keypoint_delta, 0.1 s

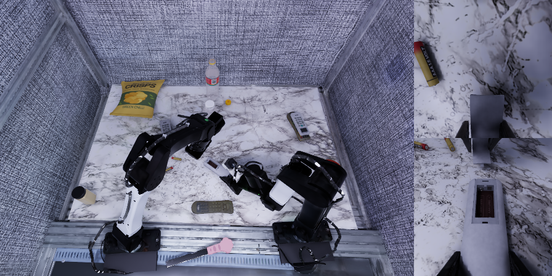R 58 868 341, -68 51 53, 61 0 79, 44. L -73 847 435, -24 96 14, 55 2 84, 26. Camera 882, -2 86 51, 100 3 0

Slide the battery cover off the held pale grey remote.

R506513494525519509496520472 L503497504504502492509502500
